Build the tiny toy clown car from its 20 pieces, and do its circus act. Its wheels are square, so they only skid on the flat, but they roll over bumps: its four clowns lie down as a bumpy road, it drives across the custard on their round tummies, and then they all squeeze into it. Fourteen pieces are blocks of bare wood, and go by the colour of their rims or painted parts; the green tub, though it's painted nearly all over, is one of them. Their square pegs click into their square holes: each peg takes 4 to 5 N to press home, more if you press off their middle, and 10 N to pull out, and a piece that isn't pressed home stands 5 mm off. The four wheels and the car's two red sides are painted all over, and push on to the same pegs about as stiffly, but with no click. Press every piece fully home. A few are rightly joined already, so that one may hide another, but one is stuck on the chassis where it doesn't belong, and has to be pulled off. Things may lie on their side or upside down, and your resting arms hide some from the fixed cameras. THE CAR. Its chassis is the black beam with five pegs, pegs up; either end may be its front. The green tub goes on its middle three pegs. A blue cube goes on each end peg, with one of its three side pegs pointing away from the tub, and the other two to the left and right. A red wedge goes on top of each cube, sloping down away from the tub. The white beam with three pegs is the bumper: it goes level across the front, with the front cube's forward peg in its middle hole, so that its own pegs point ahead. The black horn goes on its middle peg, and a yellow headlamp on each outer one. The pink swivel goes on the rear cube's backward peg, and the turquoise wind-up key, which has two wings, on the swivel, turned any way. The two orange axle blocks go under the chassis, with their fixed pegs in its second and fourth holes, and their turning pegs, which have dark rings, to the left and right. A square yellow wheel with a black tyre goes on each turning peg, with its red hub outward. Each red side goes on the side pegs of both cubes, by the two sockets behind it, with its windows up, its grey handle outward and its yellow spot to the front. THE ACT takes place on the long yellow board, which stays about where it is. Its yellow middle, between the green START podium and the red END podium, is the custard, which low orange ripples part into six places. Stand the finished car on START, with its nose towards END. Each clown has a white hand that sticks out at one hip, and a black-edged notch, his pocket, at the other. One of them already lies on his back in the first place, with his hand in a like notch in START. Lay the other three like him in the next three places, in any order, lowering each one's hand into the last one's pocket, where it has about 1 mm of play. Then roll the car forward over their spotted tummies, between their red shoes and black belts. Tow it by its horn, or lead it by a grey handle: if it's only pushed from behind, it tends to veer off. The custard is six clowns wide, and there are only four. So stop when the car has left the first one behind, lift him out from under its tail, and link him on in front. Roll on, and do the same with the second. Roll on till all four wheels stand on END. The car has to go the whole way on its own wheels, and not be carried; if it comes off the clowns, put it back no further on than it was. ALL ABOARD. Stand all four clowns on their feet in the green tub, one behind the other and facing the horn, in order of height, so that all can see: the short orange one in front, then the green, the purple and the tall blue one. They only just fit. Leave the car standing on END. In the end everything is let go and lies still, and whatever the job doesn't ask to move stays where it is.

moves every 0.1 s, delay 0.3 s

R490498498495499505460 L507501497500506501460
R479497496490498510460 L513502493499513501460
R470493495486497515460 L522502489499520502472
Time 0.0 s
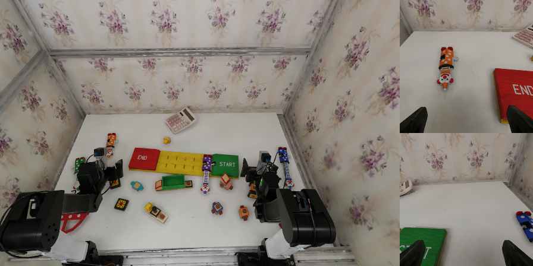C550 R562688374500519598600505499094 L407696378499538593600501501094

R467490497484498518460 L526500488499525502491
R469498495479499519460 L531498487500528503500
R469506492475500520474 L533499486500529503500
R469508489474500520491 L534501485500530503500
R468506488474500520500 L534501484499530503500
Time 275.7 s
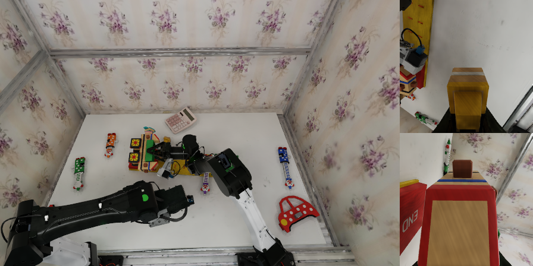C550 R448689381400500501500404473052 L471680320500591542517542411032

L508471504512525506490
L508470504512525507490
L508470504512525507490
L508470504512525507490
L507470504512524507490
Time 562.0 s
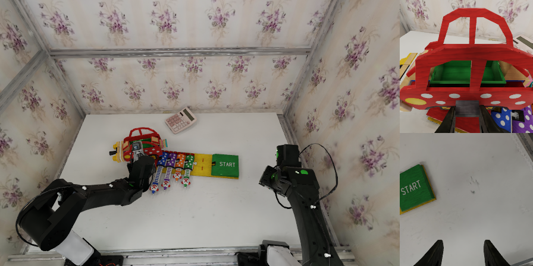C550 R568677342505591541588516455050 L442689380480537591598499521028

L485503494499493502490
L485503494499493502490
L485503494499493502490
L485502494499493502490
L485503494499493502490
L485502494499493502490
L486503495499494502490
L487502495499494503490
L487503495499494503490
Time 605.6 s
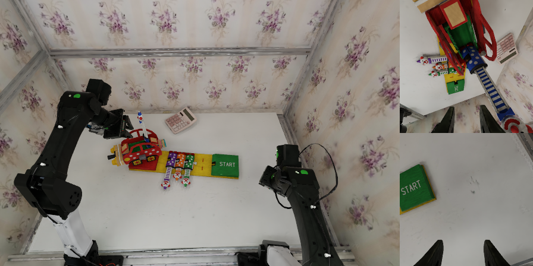C550 R568677342505591541588516455050 L438652379535588531505466594030

L486483489520512523500
L487483489520512523500
L488483491520513522500
L489484493520513522500
L491488494519514522500
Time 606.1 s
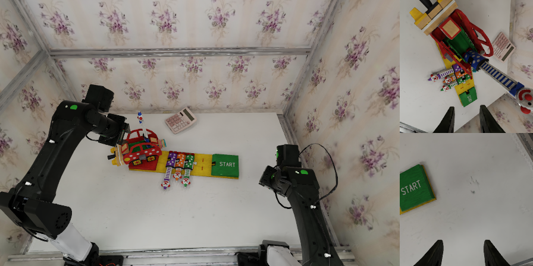C550 R568677342505591541588516455050 L437648371519588543533453581030

L493490495519514523500
L496494496518514522500
L498497498518515522500
L503506501517516521500
L508513503515517521500
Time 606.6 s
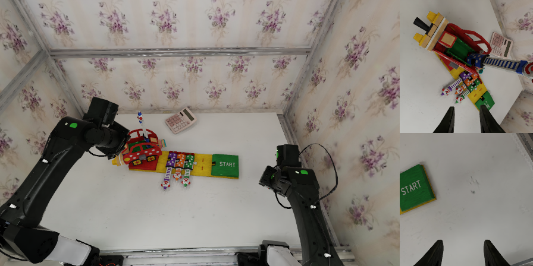C550 R568677342505591541588516455050 L437648365510584554557451566030

L513518507513516518500
L515519511511515515500
L515518513510513513500
L516519513510513512500
L518522514509513512500
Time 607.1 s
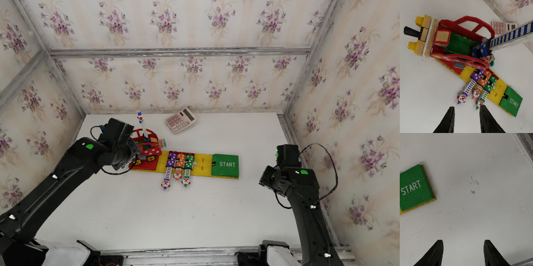C550 R568677342505591541588516455050 L443659362505580559581462544030

L519526513507513512500
L519527514507513512500
L520526514508513512500
L520526513508513512500
L520526514508513511500
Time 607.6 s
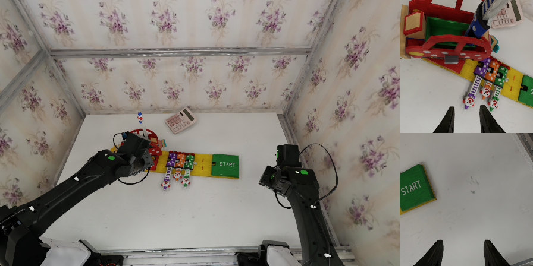C550 R568677342505591541588516455050 L453675362506580560594475524030

L520526514508513511500
L520526514508513511500
L519523514508512510500
L517519514508511509500
L513514514508509508500
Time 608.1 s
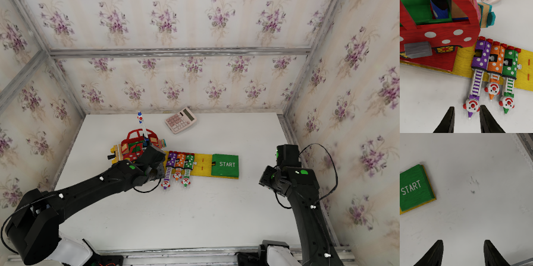C550 R568677342505591541588516455050 L461690362506580560599487507030

L509506513508506506500
L507504512507504505500
L505503511506503504500
L504504510505503504500
L502505509505502504500
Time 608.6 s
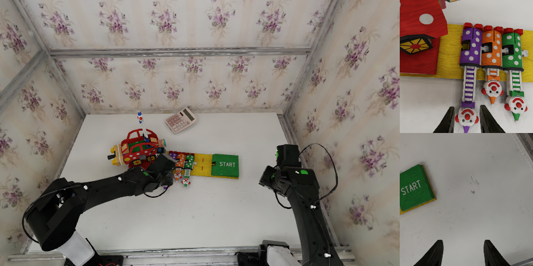C550 R568677342505591541588516455050 L467700363507579561600496493030

L501502508505502504500
L499502510504501503500
L498501512504500503500
L497502513504499502500
L497501512504499502500
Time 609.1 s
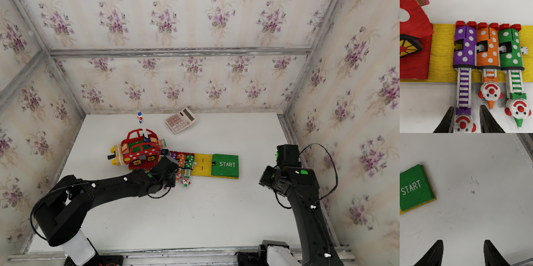C550 R568677342505591541588516455050 L470703364508578562599499488030

L497497511504499501500
L496496510504499501500
L495495510504498501500
L495496509503498502500
L494496508503498502500
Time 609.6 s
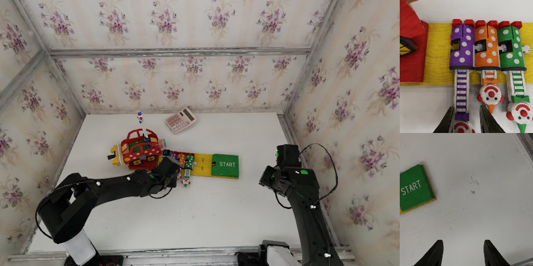C550 R568677342505591541588516455050 L471705365508578562599500487030

L494496508503498502500
L494496508503498502500
L494496508503498502500
L494496508503498502500
L495496508503498501500
L498497506
L500497504
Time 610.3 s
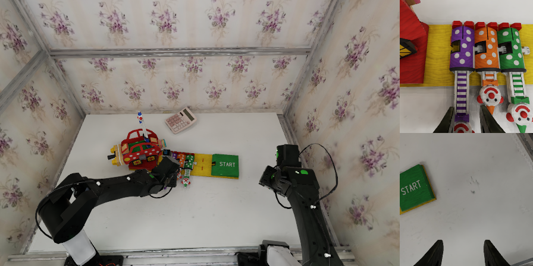C550 R568677342505591541588516455050 L470705366508577563599500488030

L501498503
L501498502
L501498502
L501498502
L501498502
L501498502
L501498502
L501498502
L501499501
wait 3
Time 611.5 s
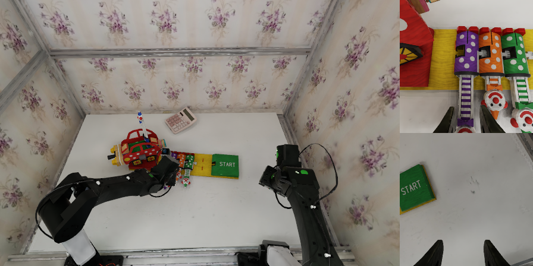C550 R568677342505591541588516455050 L469704367506576565599501489030

L500503507500502500500
L500507513501503501500
L501506511
L504506511501503499500
L508503510501503498500
L508504511501503497500
L507502508500502497500
L507501507500502497500
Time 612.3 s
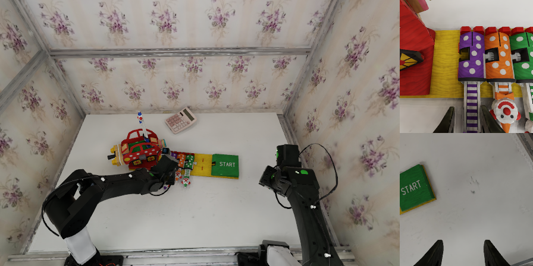C550 R568677342505591541588516455050 L468708371505576565599504488030

L507502506500502497500
L507504507500502498500
L506506506499502498500
L505508505498502498500
L504506503498502498500
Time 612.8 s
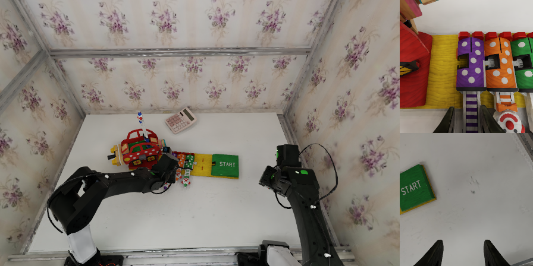C550 R568677342505591541588516455050 L468709374506575566599503488030

L504501502
L504498502
L504498502
L504498502
L504498502
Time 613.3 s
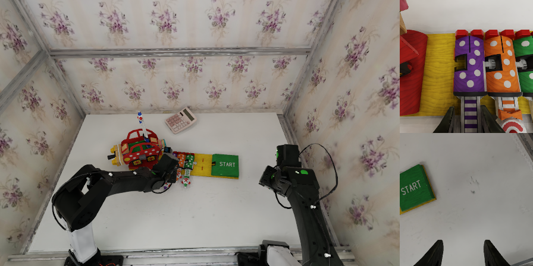C550 R568677342505591541588516455050 L469711375507575565599503487030

L504498502
L503499501
L503499500
L502500499
L502500499
hold
L501500500500500500470
L501500500500500500470
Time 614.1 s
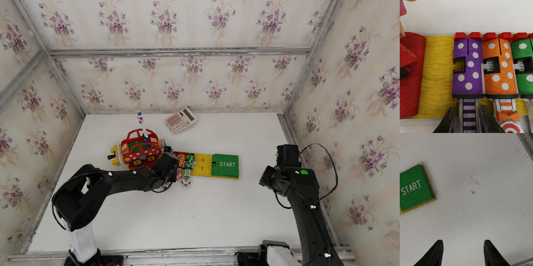C550 R568677342505591541588516455050 L469711375508575565599502486030

L500500500500500501479
L500500500500500501479
L500500500500500501479
L501496499
L502493498
L502490498
L501487498
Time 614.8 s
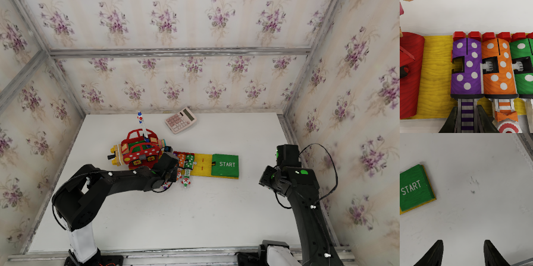C550 R568677342505591541588516455050 L470711375508576565599501486022

L499484500
L498481500
L499478500
L500475501503500498490
L500476501503499498490
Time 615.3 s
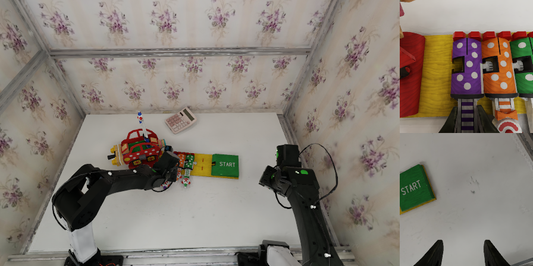C550 R568677342505591541588516455050 L470711375507577563599503486022

L500478502503499498490
L500481501503499498490
L500484501503499498490
L500484501503499498490
L500484501503499498490
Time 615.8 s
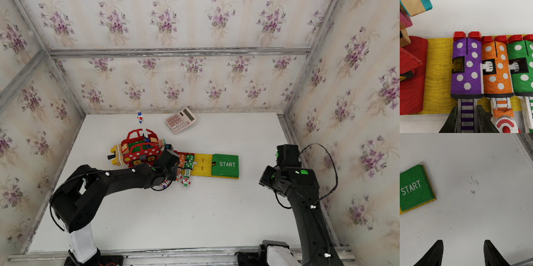C550 R568677342505591541588516455050 L470708375507577563599503485022

L500484501503499498490
L500483501503499498490
L500483501503499497490
L500483502504499497490
L500483502504499497490
L501483502504499497490
L501483502503499497490
L500483502504499497490
L500483502504499497490
L501483502504499497490
L501483502504499497490
L501484502503499497490
L501483502504499497490
L501484502504499497490
L501483502504499497490
L500484502503499497490
L501483502503499497490
L501484502503499497490
L501483501504499497490
L501483501504499497490
L502483501503500497490
L503482500503500497490
L503482500503500497490
L503482500504500497490
L504482500504500497490
L503482500504500497490
L503482500503500497490
L503483500503500497490
L503483500503500498490
L503483500503500497490
L504483500503500497490
L504483500504500497490
L504483500504500497490
L504483500504500497490
L503483501504500497490
L503483501504500497490
L502485501503500498490
L502490500
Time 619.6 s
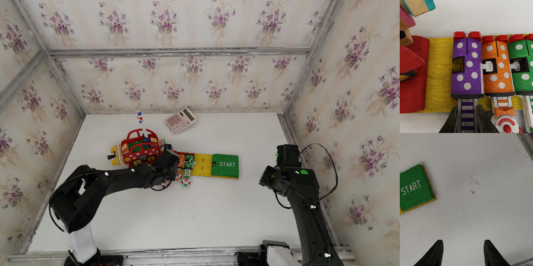C550 R568677342505591541588516455050 L469707375507577563599503486022

L502491500
L502491500
L501491500
L501491500
L501491500
L502491500
L502491500
L501492500
L501492500
L501493500
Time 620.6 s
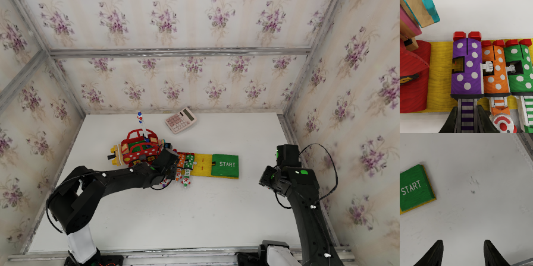C550 R568677342505591541588516455050 L469706375507576564599502486022

L512494496
L524494491
L524488479
L516485469
L502486467499496501490
L491476462497492498490
L484472455495489495490
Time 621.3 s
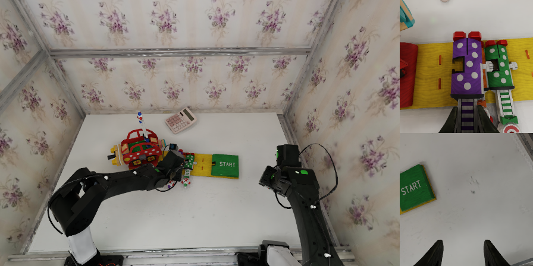C550 R568677342505591541588516455050 L478703370511576565598501481022

L477474457491485492490
L473479462488482490490
L472486470485480489490
L475490473483480488490
L478487477483480486490
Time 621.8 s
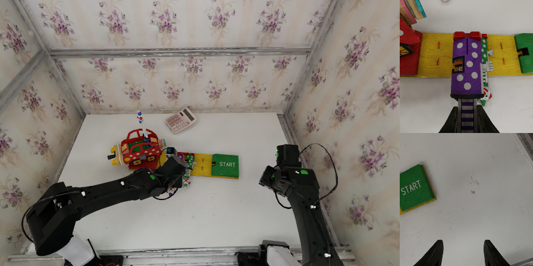C550 R568677342505591541588516455050 L478689358514576564599492489022

L481483479484481484490
L483482480484481483490
L484483480484482483490
L485484481484482483490
L485484481483482483490
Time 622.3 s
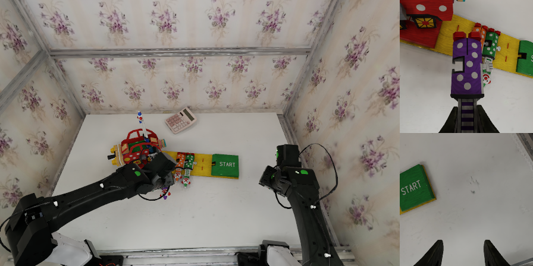C550 R568677342505591541588516455050 L470682350514583554596475514022

L485483482483482483490
L486483483484483483490
L487483485484483483490
L487483486483484483490
L488482489483484482490
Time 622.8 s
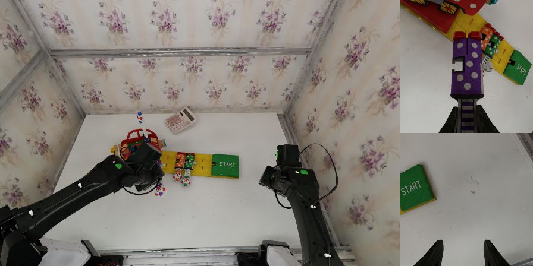C550 R568677342505591541588516455050 L463673346522587544581458542022

L489482490483484482490
L490483491483484482490
L491482492483485482490
L491482495483485482490
L491481496483485482490
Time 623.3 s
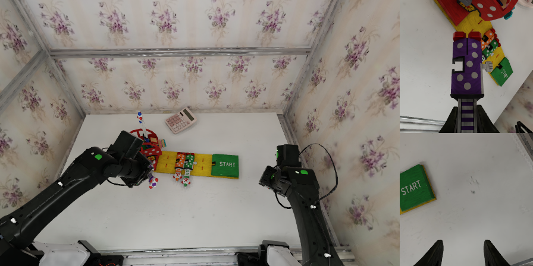C550 R568677342505591541588516455050 L458666346531587537561452562022

L492482498483486481490
L493485500482486481490
L494487503481486481490
L495487505480487481490
L495485506480487480490
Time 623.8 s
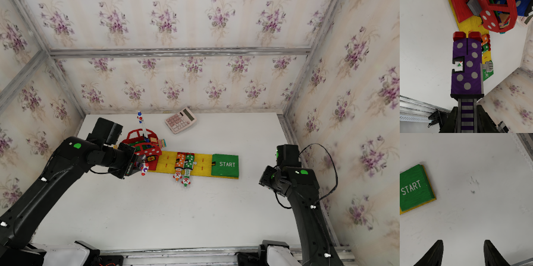C550 R568677342505591541588516455050 L451657349542584534535450579022

L495484506481487479490
L496484506481486479490
L497483507481486479490
L497482509481486478490
L496482511480486478490
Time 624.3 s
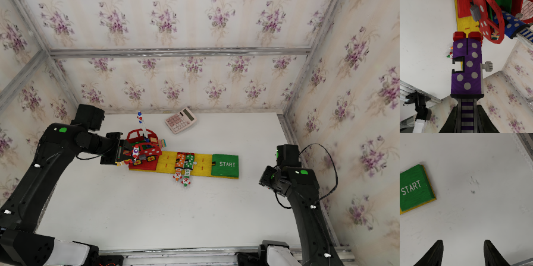C550 R568677342505591541588516455050 L445650355553579531508459591022

L495483514480486477490
L496482516480486477490
L498487523482489480490
L499490529485492483490
L501495529487495486490
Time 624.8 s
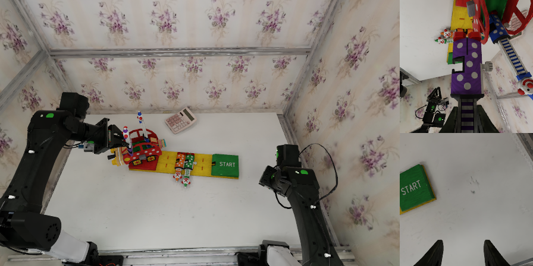C550 R568677342505591541588516455050 L440642363563571532481474595022

L502501527489497489490
L503504522490499491490
L504504519492500492490
L504504512492501493490
L504506508492501494490
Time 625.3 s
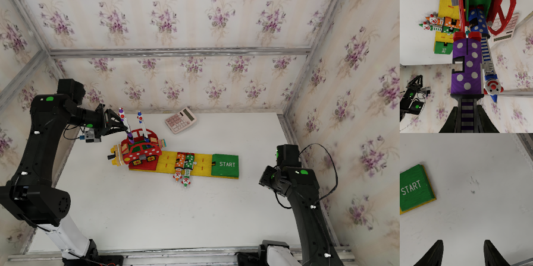C550 R568677342505591541588516455050 L438639377568566533469485594022

L504506506492501494490
L504507506493501494490
L504508505493501494490
L504507503493501494490
L504506503493500494490
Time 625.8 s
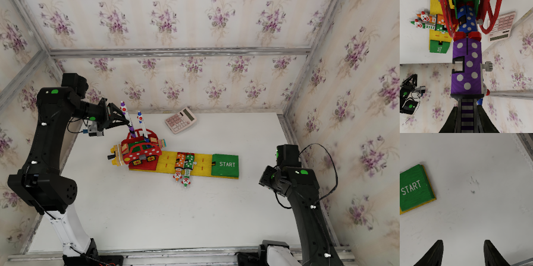C550 R568677342505591541588516455050 L437639384569565532469486594022

L504506504494501494490
L503507505493501494490
L504507503493501494490
L504508500493501495490
L504507497493501495490
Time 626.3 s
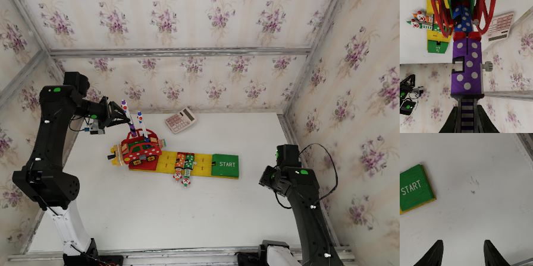C550 R568677342505591541588516455050 L437640387569565532469486594022

L504505496493501495490
L504505497494501495490
L504506497494501495490
L504507497494501495490
L504507497493501495490
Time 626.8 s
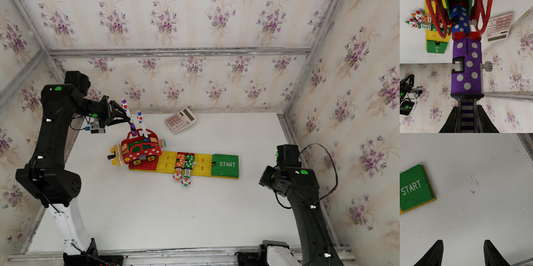C550 R568677342505591541588516455050 L437640388569565532469487594022

L504507497493501495490
L504507497493501495490
L504506498494500495490
L504506498494500495490
L503506498494500495490
L503506498495501495490
L503506498495501496490
